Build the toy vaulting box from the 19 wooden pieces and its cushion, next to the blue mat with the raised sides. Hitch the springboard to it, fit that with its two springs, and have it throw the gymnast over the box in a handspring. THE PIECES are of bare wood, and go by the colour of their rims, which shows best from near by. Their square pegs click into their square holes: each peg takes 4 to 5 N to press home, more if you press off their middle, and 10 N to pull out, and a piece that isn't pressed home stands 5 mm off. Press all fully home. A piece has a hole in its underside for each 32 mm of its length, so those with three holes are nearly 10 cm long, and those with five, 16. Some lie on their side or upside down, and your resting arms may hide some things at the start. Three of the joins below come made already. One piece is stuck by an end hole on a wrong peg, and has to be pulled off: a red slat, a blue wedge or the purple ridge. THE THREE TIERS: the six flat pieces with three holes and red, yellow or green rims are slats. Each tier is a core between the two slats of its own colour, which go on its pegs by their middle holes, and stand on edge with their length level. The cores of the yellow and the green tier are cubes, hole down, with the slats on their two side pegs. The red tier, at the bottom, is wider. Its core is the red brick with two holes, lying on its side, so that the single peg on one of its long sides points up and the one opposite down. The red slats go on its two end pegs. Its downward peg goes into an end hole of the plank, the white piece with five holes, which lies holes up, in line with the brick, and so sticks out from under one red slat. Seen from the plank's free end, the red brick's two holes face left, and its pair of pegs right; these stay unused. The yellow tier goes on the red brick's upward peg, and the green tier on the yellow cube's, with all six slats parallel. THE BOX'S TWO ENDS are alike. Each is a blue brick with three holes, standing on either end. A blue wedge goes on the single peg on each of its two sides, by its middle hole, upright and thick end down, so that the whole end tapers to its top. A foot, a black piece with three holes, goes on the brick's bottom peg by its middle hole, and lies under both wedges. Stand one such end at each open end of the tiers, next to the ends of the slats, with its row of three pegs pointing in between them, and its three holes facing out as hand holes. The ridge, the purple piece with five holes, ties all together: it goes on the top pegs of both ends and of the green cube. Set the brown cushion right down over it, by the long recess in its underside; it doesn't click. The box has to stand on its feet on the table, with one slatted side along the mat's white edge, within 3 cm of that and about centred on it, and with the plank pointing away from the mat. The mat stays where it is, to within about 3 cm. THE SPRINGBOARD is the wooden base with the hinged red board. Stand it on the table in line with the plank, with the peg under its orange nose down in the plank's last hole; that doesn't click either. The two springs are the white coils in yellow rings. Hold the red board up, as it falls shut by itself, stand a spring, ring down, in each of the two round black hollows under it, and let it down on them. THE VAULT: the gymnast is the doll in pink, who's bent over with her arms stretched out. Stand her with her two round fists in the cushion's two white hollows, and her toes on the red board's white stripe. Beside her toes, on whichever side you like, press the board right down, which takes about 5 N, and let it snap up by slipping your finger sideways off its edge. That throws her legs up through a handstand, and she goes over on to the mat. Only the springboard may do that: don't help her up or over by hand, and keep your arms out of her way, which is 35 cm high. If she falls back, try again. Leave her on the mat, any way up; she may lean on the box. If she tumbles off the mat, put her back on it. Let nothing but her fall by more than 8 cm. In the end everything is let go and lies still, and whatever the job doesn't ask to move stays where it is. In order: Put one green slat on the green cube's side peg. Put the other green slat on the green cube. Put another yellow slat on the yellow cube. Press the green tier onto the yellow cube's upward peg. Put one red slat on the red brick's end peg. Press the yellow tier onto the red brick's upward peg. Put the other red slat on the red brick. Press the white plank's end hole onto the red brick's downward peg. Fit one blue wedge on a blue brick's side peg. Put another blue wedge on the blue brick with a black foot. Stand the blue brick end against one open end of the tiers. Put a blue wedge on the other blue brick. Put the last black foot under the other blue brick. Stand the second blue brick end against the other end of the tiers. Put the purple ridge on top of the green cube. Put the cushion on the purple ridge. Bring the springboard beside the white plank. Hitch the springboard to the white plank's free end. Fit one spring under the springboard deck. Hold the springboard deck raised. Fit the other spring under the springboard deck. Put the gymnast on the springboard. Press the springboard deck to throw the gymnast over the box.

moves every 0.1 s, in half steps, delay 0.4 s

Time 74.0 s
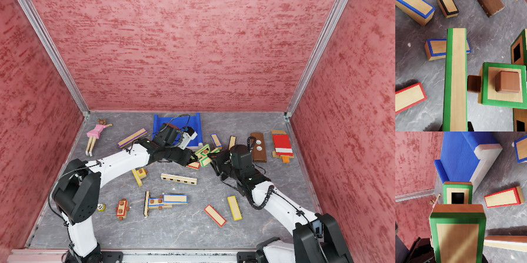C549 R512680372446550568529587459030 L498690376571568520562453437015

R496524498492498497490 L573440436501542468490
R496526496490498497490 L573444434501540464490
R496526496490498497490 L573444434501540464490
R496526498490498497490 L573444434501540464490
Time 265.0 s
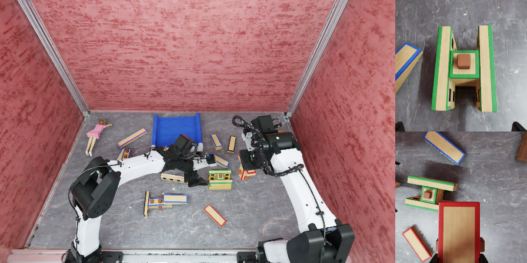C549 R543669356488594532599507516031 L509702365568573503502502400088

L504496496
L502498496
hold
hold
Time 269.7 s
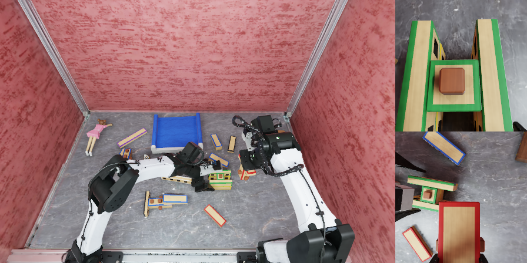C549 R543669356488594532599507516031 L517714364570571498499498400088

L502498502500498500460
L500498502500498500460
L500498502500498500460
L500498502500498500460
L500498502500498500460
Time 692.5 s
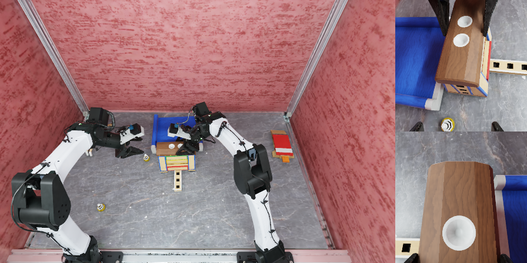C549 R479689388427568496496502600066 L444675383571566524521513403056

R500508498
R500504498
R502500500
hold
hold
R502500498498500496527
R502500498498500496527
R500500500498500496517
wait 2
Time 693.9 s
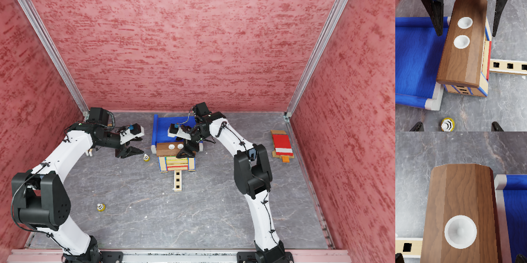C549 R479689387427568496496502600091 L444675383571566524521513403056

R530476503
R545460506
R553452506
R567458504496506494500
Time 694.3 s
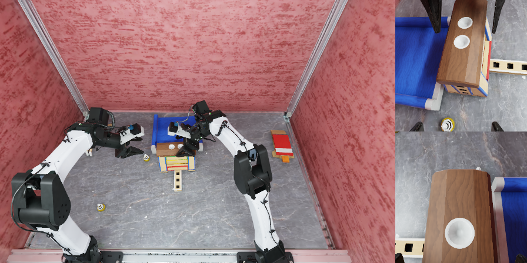C549 R480686387427568496496503600091 L444675383571566524521513403056

R579466505493512493500
R587474503489516489500
R564476499493512491500
R568476502497516490500
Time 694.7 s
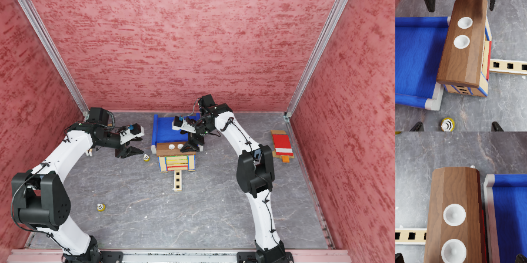C549 R487678390427568499499501600091 L444675383571566524521513403056

R574484502497520486500
R586486501495526484500
R598488500494532482500
R602492497492536483500
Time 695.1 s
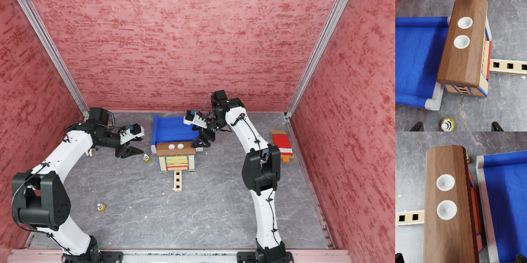C549 R498677393429571501508507599091 L444675383571566524521513403056

R590494496494534482500
R586498499496536482500
R588502498496536482500
R582502497499534484500
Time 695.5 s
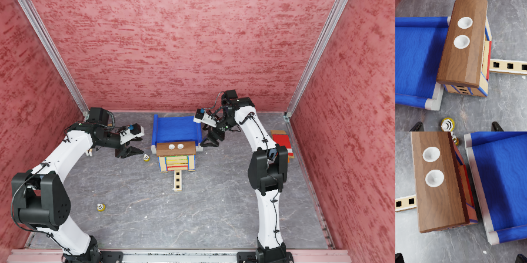C549 R510678393434575506521511597091 L444675383571566524521513403056

R588500500499536484500
R590502500499538484500
R580500499501534484500
R584504499499536484494
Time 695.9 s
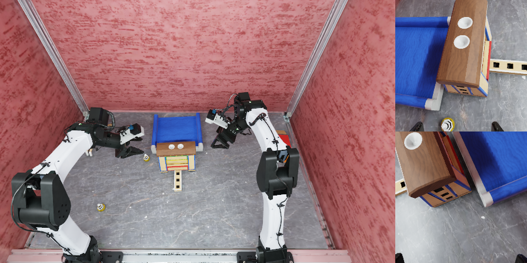C549 R522681393441580511538515591091 L444675383571566524521513403056

R588504498498538482494
R580502497499536484488
R586504497499538484488
R590504496499540484488
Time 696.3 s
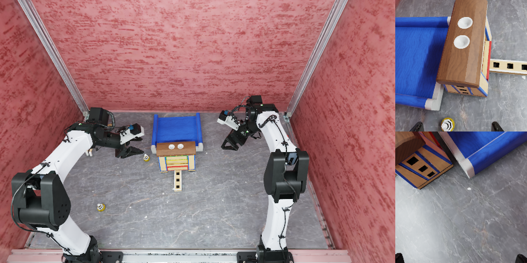C549 R534683392449584517554516583089 L444675383571566524521513403056

R580502495499534484488
R586502497499538484488
R590504496499538484488
R580502495499536484492
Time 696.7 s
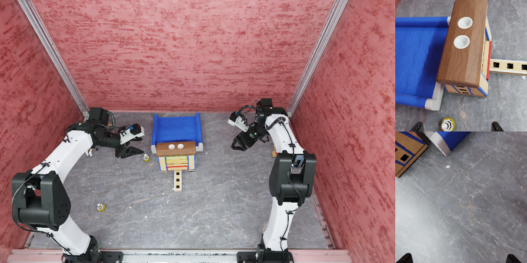C549 R546686392457588522569516571073 L444675383571566524521513403056

R586502497499538484500
R588502496499540484500
R582500495499536484500
R590500494499538484500
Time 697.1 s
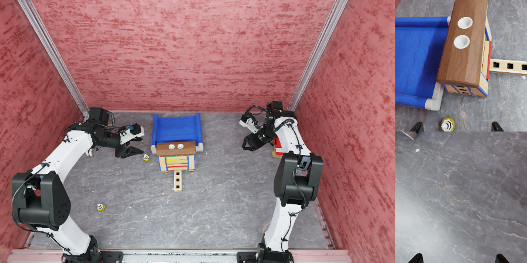C549 R558689391466591525581515557057 L444675383571566524521513403056

R592500494498538482500
R584502495499536484500
R588506491497538484500
R591510490495540484500
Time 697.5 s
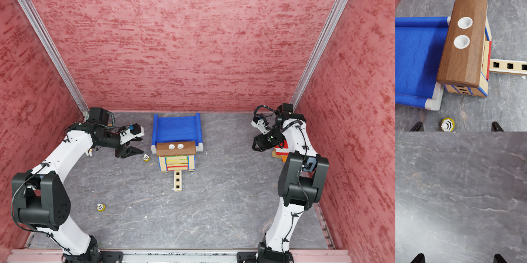C549 R569691391475593527590513541056 L444675383571566524521513403056

R585512489495536486500
R589520488495538486500
R585524489495536486500
R579530489493534487500
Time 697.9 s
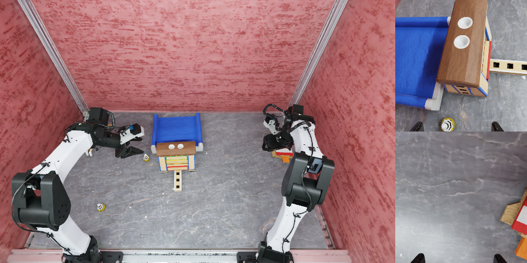C549 R581692391484594529597509524056 L444675383571566524521513403056

R563530489493528489500
R551534490493522491500
R543532490495518490500
R539534491493516491500
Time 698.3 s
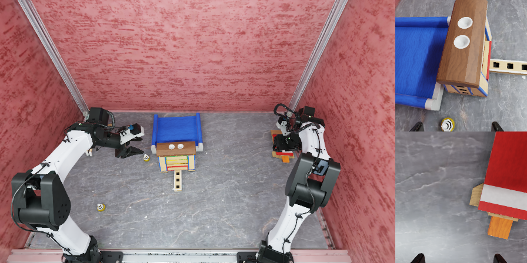C549 R592693389493595529600505507056 L444675383571566524521513403056

R537534491493516493500
R533532491495514492500
R529526491495512492500
R525528492496510494500
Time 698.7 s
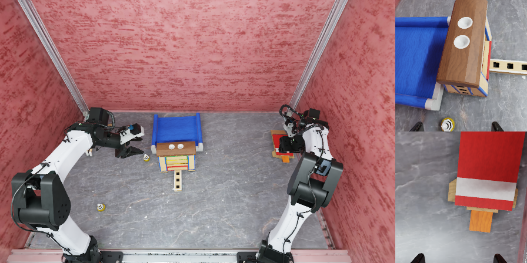C549 R598696388498596528600503498056 L444675383571566524521513403056

R522528494497508494500
R522532494497506494500
R517530492496506494500
R518522494497506494500
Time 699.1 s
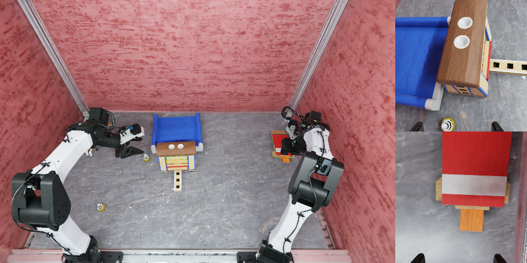C549 R600698388500596527600502494056 L444675383571566524521513403056

R516518497497504494500
R514516495497504494500
R514516495496504494500
R513516493496504494500
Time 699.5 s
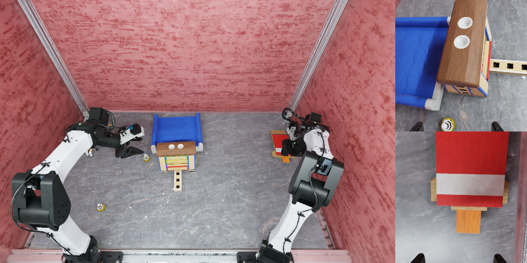C549 R601700388500596527600502493056 L444675383571566524521513403056

R513516493496504494500
R513514493496504494500
R513516493496504494500
R513516493496504494500
R513516493498504496500
R511514493498504496500
R511516493496504496500
R512514495498504496500
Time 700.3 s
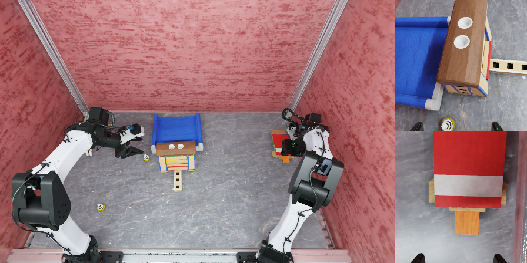C549 R601700388501596527600501493056 L444675383571566524521513403056

R512514495498504496500
R512514495498504496500
R512514495498504496500
R512514495498504496500
R512512495496504496500
R510508495
R506504497
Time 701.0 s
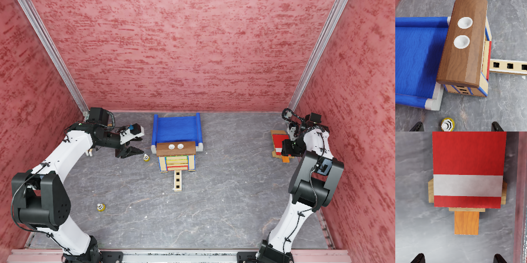C549 R601701388501596527600501492056 L444675383571566524521513403056

hold
hold
hold
R502508502
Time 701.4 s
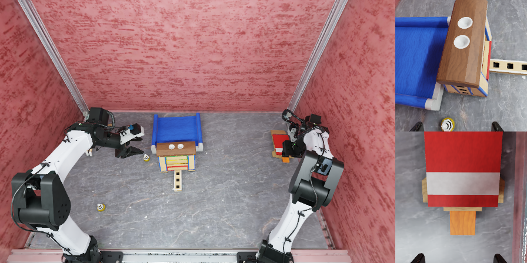C549 R602702387503597526600500491056 L444675383571566524521513403056

R502516504
R503524506
R503528506
R501532506
R501534508
R501534510
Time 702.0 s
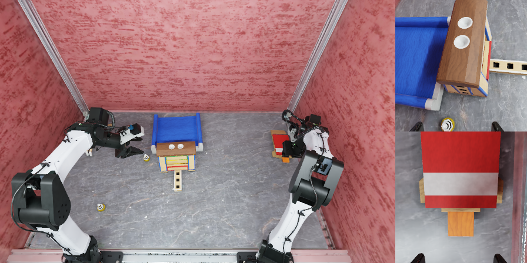C549 R603704388503597525600499491056 L444675383571566524521513403056

R501530512
R499526510
R499520510
R497518508
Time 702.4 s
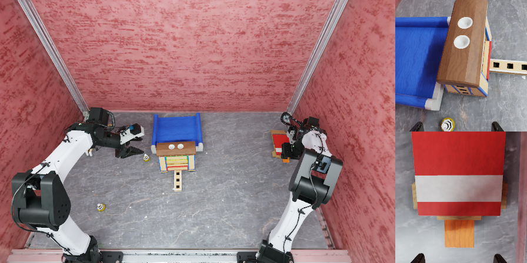C549 R603709388503597525600499490056 L444675383571566524521513403056

R497520508
R497520506
R496518504
R496516502
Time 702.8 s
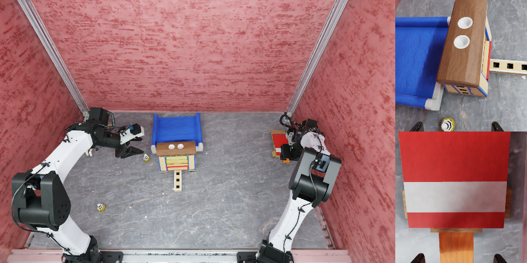C549 R604712389503597525599499490056 L444675383571566524521513403056

R496510502
R494508503
R494506501
R494506501
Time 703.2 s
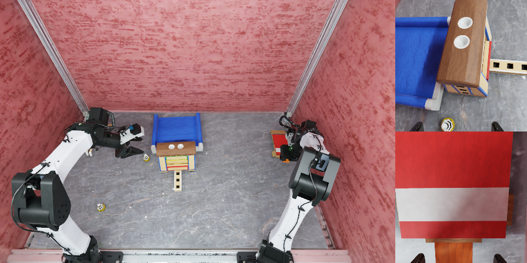C549 R604714390503597525599499490056 L444675383571566524521513403056

R496506500
R496506500
R496506500
R494504501
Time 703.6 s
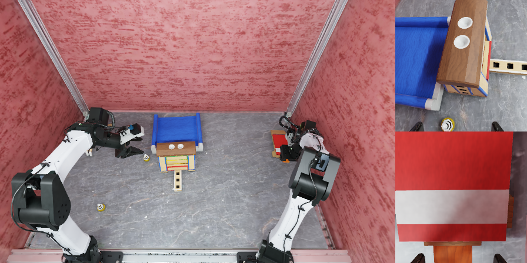C549 R604715390504597525599499490056 L444675383571566524521513403056

R494504501
R496504500
R496504500
R496504500
R496504500
R496504500
R496502498
R496502498
R496502500
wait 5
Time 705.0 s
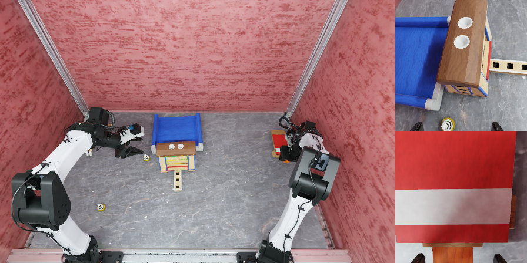C549 R604715390503597525599499490056 L444675383571566524521513403056

hold
R500498500502500500460
R500498500502500500460
R500498498502500500463
R500498498502500500471
R500498498502500500471
R500498498502500500471
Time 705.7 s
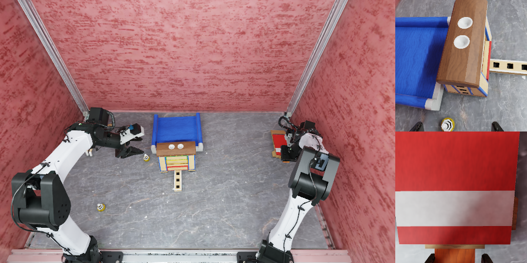C549 R604715390503597525599499490029 L444675383571566524521513403056

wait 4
R500486498
R500472498
R498444498
R498414500502498500490
R484374503504492498490
R473340512508488497490
R475362514512488495490
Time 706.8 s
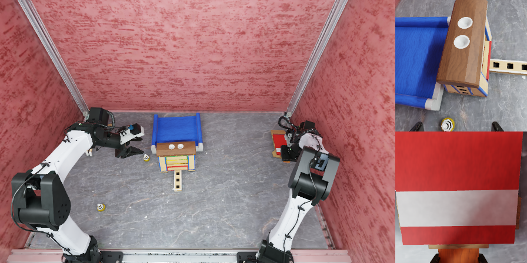C549 R604715390503597525600499490030 L444675383571566524521513403056

R460350507514482495490
R448346498514476495490
R425338494514468495490
R440362497516474495490
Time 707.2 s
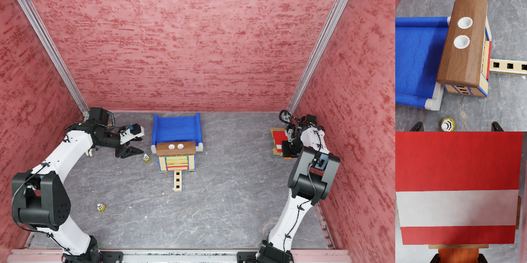C549 R601704392502597522600500493030 L444675383571566524521513403056

R429364490516468497490
R426384484514468497490
R418394481514464499490
R414398479514462499490
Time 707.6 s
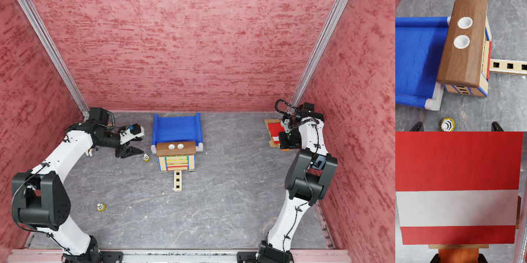C549 R592690392501597524600498504030 L444675383571566524521513403056

R408404478516458501490
R408410478516458501490
R418418477516462503490
R415426471514460503490
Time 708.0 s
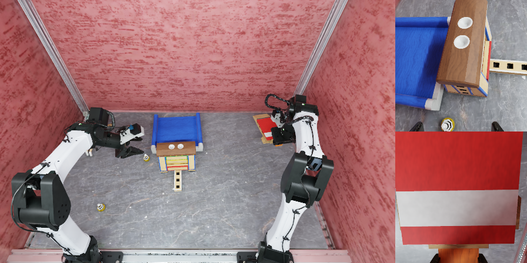C549 R581682390498598522598498519030 L444675383571566524521513403056

R413434465512458503490
R421442465510462505490
R418448459510460505490
R418454455509458507490
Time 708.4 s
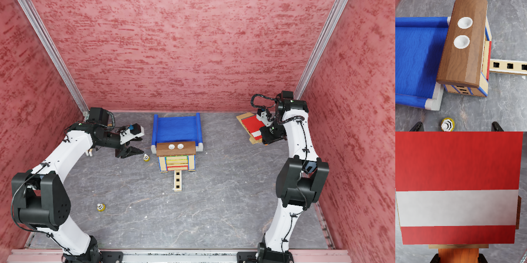C549 R569676388495597522593496537030 L444675383571566524521513403056

R428456458508462505490
R424456454509460507490
R421458451509458507490
R432460452509464507490
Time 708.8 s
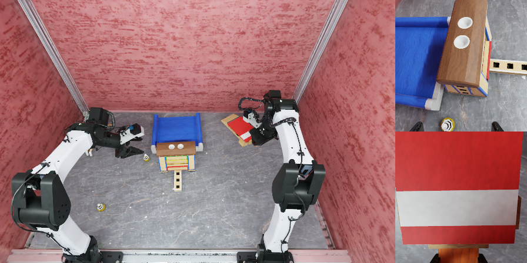C549 R557675383491598520584496554030 L444675383571566524521513403056

R429458446509460509490
R427458442509458509490
R439460447509464509490
R435462441507460509490
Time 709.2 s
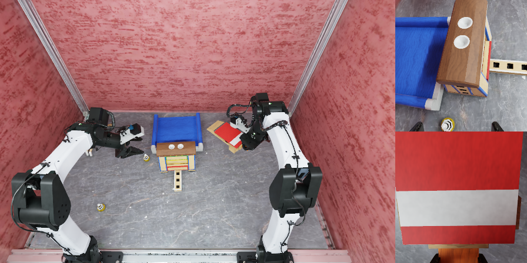C549 R546674378488598516572497569030 L444675383571566524521513403056

R434466435507458509490
R445468442505464510490
R440472435505460512490
R440474433505458512490
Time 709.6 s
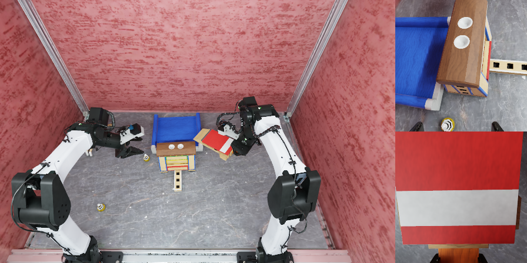C549 R537674371485598514559497581030 L444675383571566524521513403056

R451476442505464512490
R447480440507460513490
R446488436505458514490
R455488444505464512490
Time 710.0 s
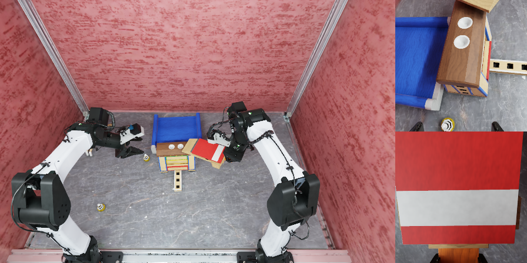C549 R529675363484598509543499590030 L444675383571566524521513403056

R451496444507462513490
R453508446507462515490
R457510447507464515490
R458520451507466515490
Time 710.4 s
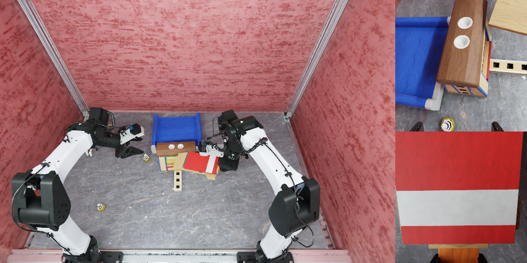C549 R523678354483599503525501597030 L444675383571566524521513403056

R460528459508470517490
R464540459508470517490
R467546463508472517490
R467544469510476519490
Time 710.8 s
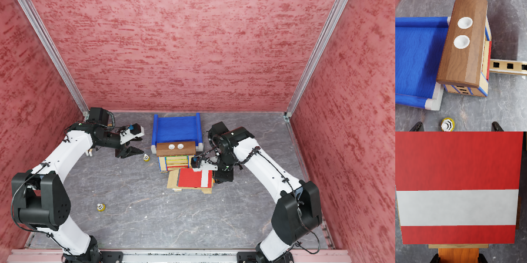C549 R518684346483599499509502600030 L444675383571566524521513403056

R470534476510480519490
R471520484510482521490
R471510492510486521490
R473506494508488519490
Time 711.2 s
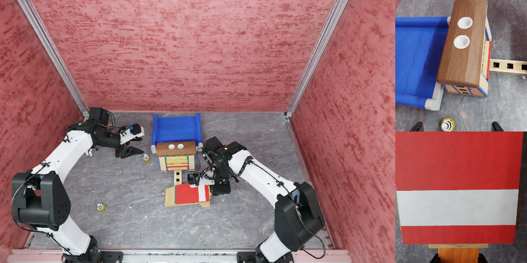C549 R516697338484599496497504600029 L444675383571566524521513403056

R477502494506490518490
R479498494506490518490
R479496492503492516490
R481492492503492516490
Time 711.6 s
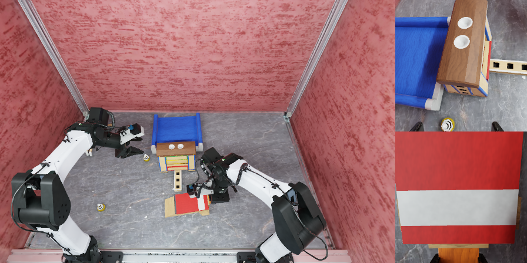C549 R515705336482598496491502600029 L444675383571566524521513403056

R481490492501492516490
R483492493501494514490
R483494493501494514490
R483492493501494514490
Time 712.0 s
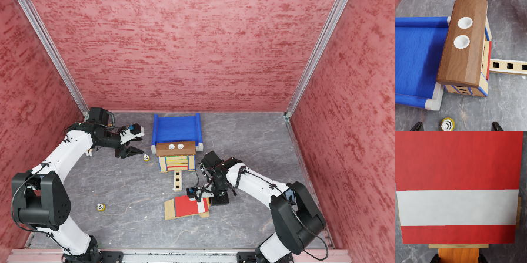C549 R515708336481598498489500599029 L444675383571566524521513403056

R485488493499494512490
R483484493499494512490
R483482493499494512490
R483482493499494512490
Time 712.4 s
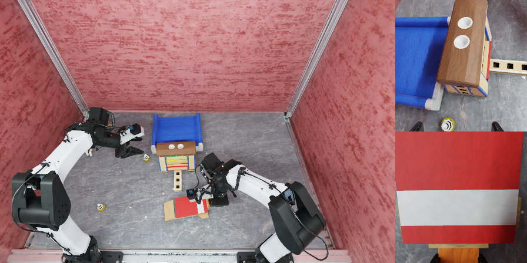C549 R515710336480598498489499599029 L444675383571566524521513403056

R485482491499494512490
R485482491499494512490
R485482493499496510490
R488484495499496510490
R490484495501498510490
